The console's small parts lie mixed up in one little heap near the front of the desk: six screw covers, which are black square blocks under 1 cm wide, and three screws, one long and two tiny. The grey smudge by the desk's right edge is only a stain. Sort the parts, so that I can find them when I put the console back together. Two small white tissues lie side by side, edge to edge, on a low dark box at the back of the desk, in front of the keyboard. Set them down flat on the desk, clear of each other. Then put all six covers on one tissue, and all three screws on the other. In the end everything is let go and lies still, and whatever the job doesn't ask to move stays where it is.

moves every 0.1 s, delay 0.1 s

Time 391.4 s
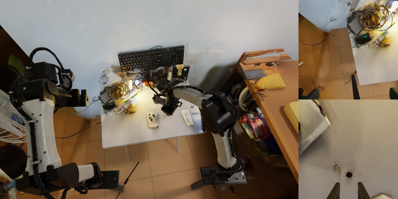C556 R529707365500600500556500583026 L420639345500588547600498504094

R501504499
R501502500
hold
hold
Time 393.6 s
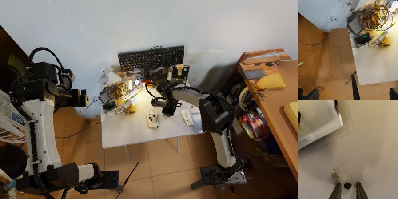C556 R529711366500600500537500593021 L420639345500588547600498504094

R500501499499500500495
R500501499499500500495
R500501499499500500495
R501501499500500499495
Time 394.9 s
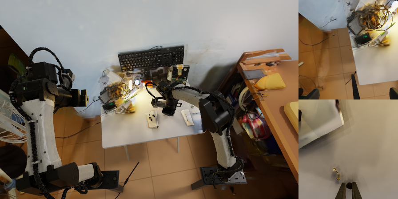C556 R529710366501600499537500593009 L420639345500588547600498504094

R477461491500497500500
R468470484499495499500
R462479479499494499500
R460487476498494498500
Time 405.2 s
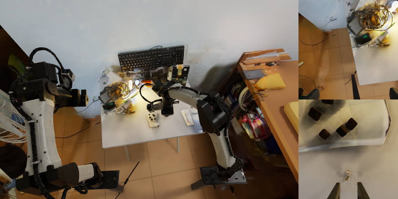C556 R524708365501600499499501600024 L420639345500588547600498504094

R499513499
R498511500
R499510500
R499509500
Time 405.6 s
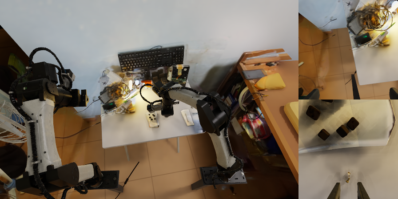C556 R524709364501600499499501600024 L420639345500588547600498504094

R499510499
R499509499
R499508500
R498504501
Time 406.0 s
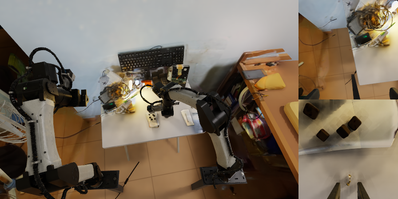C556 R525711364501600499499501600024 L420639345500588547600498504094

R498503501
R499502500
R499502500500501501495
R499502500500501501495
R499503500500501500495
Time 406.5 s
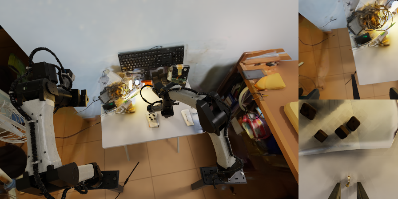C556 R525711364501600499499501600023 L420639345500588547600498504094

R499502499499501500495
R500502498499500500495
R500502499499500500495
R500502499499500500495
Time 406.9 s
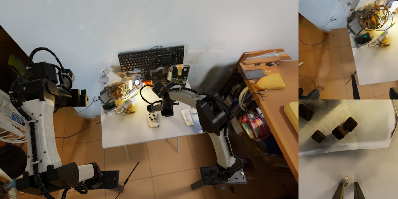C556 R524711365501600500499500600015 L420639345500588547600498504094

R500502499499500500495
R500502499499500500495
R500502499499500500495
R500502499499500500495
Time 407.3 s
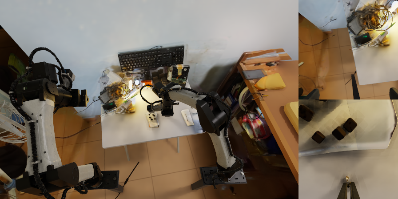C556 R524711365501600500499500600005 L420639345500588547600498504094

R500502499
R500502499
R500502499
R501490499499500500508
R502479499
R505468499
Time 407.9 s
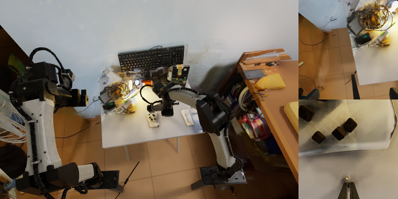C556 R524711365501600500499500600004 L420639345500588547600498504094

R508457499
R522459498500502500500
R536463497500504500500
R541466496501505501500
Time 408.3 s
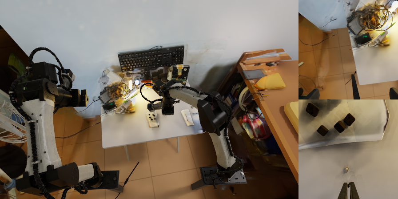C556 R525707365502600499500501600004 L420639345500588547600498504094

R544468496502504501500
R543471496502503502500
R542474497502503502500
R543476499503503502500
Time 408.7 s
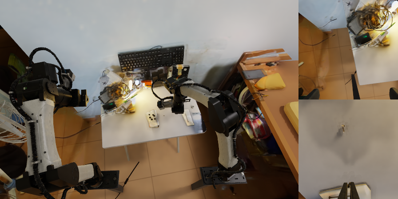C556 R541704365503600496510504599004 L420639345500588547600498504094

R539476501505503502500
R533477502505501503500
R522484504506499503500
R514491504506498503500
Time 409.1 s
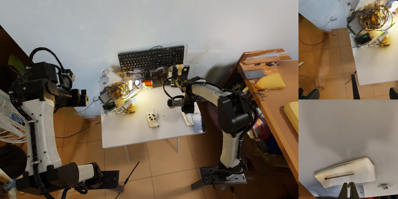C556 R555704364504600494517506598004 L420639345500588547600498504094

R507492503506497502500
R502492504506497502500
R499490507507497503500
R500488507507498503500
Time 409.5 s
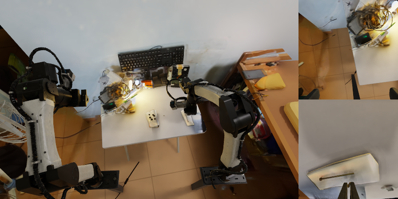C556 R557707364503600494517506598004 L420639345500588547600498504094

R500489506506498502500
R500489506506498502500
R500489505505498502500
R500491504505498502500
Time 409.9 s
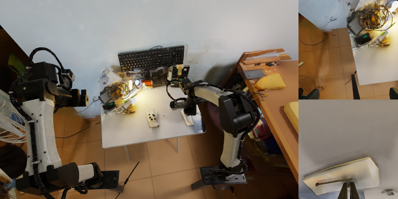C556 R557709364503600495516504599004 L420639345500588547600498504094

R500492505504498502500
R500492504504498502500
R500492504504498502500
R500492504504498502500
R500491503504498501500
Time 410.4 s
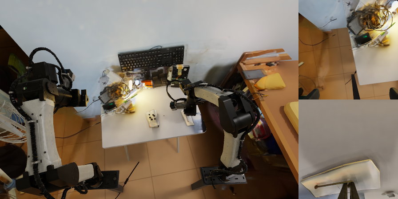C556 R557710364503600496516504599004 L420639345500588547600498504094

R501491503503498501500
R501491503503498501500
R500491503503498501500
R500491504504498501500
R500491504504498502500
R500491504504498502514
R500491503503498501511
R501492503503498501505
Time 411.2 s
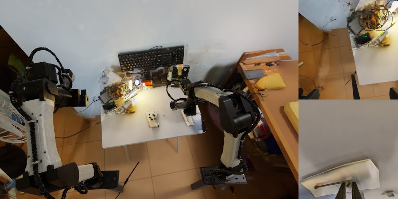C556 R557709365502600497516503599013 L420639345500588547600498504094

R501492502503498501500
R501492502502498501500
R501492502
R499480502
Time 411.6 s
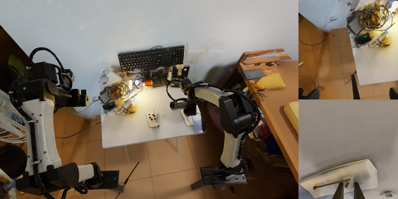C556 R557709365502600498515502599015 L420639345500588547600498504094

R497467502
R482463502
R469463502
R470473497
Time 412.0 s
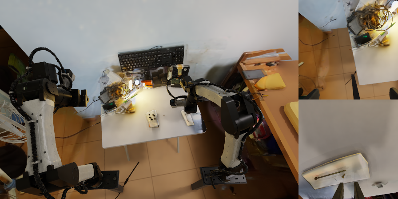C556 R555703367501600500514499599015 L420639345500588547600498504094

R464485492497500499506
R463494491496502499506
R459499494496502498500
R455504495495502498500
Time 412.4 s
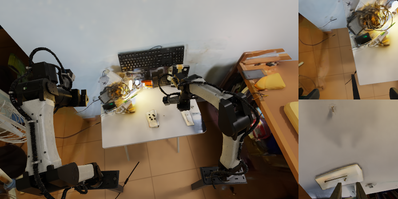C556 R544697367499600504511496599020 L420639345500588547600498504094

R454506494494502498500
R457506494495503497500
R462508494495503497505
R468511493495504497505
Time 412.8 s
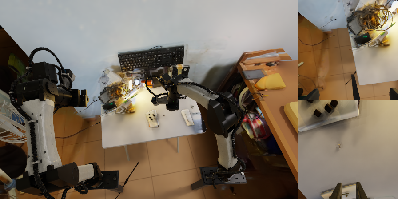C556 R529697367498600504508496600021 L420639345500588547600498504094

R478513493495504497500
R488517493495504497500
R494518494496503497500
R496519495496503498500
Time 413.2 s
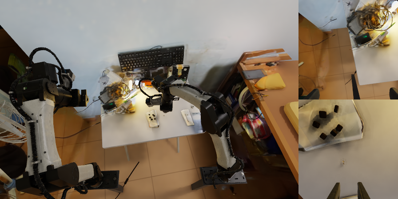C556 R522699367499600503509498600025 L420639345500588547600498504094

R496518495496502498500
R496521495497502498500
R496522496497502498500
R496522496497502498500
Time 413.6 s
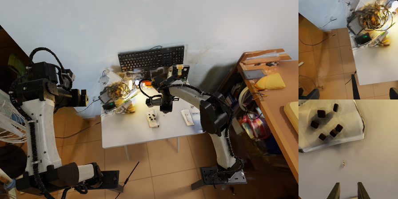C556 R523701366500600502510498600025 L420639345500588547600498504094

R495521497497502498500
R495522497497502499500
R496521496497502498500
R496519496497502498500
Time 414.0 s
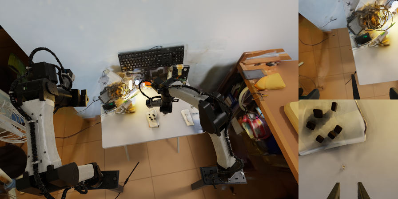C556 R523704366500600502510498599025 L420639345500588547600498504094

R495516496498502499500
R495514496498501499500
R496513496497501499500
R495511496498501499500
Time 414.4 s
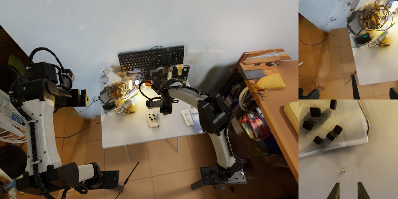C556 R523705366500600501510499599025 L420639345500588547600498504094

R495510497
R496506498
R497502499
hold
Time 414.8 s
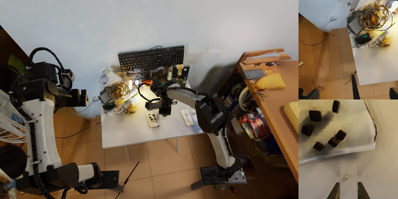C556 R522708365501600500511500599025 L420639345500588547600498504094

hold
hold
R497502500500500500495
R496504499500500500495
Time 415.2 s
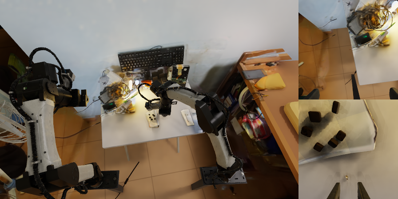C556 R522708365501600500511500599024 L420639345500588547600498504094

R494506498
R494504499
R496505499
R498506500
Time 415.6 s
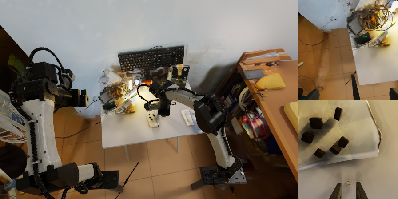C556 R520710365501600500511500599021 L420639345500588547600498504094

R500507500
R501507499
R501506498
R502505497
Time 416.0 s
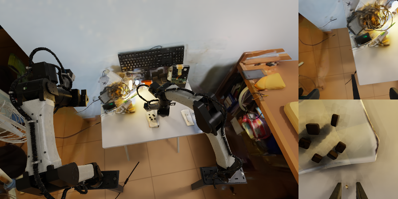C556 R519710365500600501511499599021 L420639345500588547600498504094

R502505497
R503504496
R503504497
R502503497
R502503497
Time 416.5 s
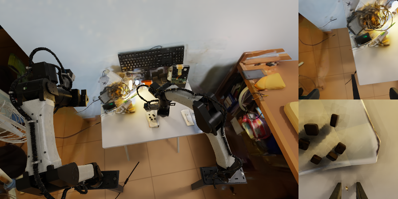C556 R519711365500600501511499599021 L420639345500588547600498504094

R502503497
R502503497
R502503497499500499495
R502503497499500499495
R502503498499500499495
R502502499499500499495
R502502499499500499495
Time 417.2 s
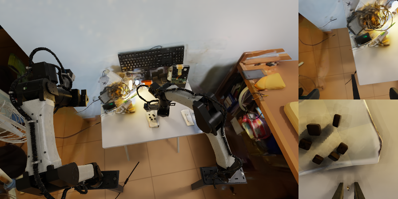C556 R519711365500600500511500599014 L420639345500588547600498504094

R502503499499500499495
R502502499500500499495
R502502499499500499495
R502502499
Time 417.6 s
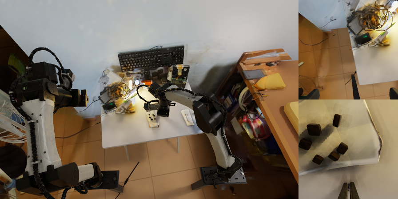C556 R519711365500600500511500599004 L420639345500588547600498504094

R502502499
R502502499
R502502499
R503490499499500499508
R504478499
R509466498
R513456498
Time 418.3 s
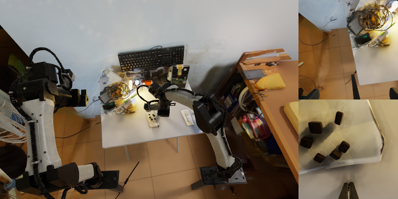C556 R520710364501600499511501599003 L420639345500588547600498504094

R525458497
R536461495503500502500
R544463495504500502500
R545466497505500503500
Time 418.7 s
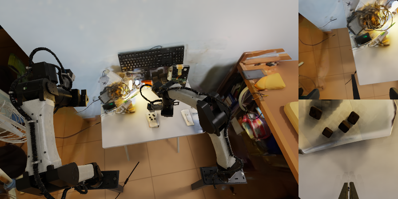C556 R528707361504600495513505599003 L420639345500588547600498504094

R541471500506498504500
R541475500507497504500
R526476504508497504500
R526476506508497504500
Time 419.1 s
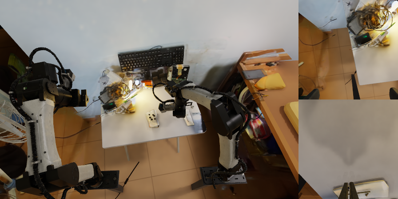C556 R543704358505600492516507599003 L420639345500588547600498504094

R529477506509497504500
R534478502508497504500
R527477505508497503500
R519483508508497503500
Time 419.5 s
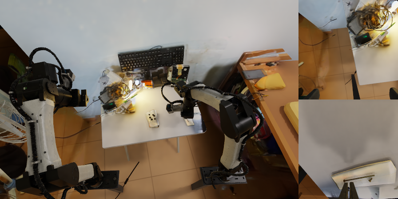C556 R552704356504600492516507598003 L420639345500588547600498504094

R514491508508496503500
R511493505507496502500
R507493508508497503500
R502491512509498503500
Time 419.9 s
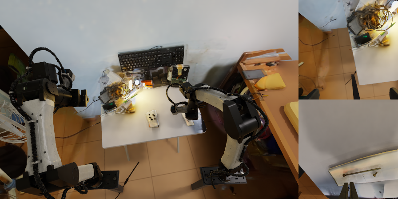C556 R558706355504600491515508599003 L420639345500588547600498504094

R500489512509498503500
R500489512509498503500
R500490512508498503500
R500490511507498502500
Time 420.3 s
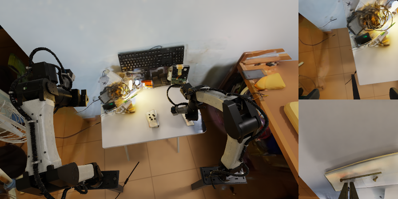C556 R558708355503600493514507599003 L420639345500588547600498504094

R500490511507498502500
R500493510507499502500
R501494509506499502500
R501492509506499502500
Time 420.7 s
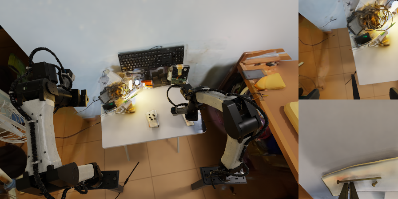C556 R558710356503600494514505599003 L420639345500588547600498504094

R501491509506499502500
R501491509506499502500
R501491509506499502500
R501491509505499502500
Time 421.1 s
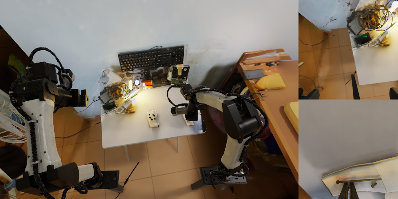C556 R558710356503600495514505599003 L420639345500588547600498504094

R501491509505499501500
R501491509505499501500
R501491509505499502500
R501491509505499502514
R501491509505499501511
R501491510506499501506
R502491511506499501500
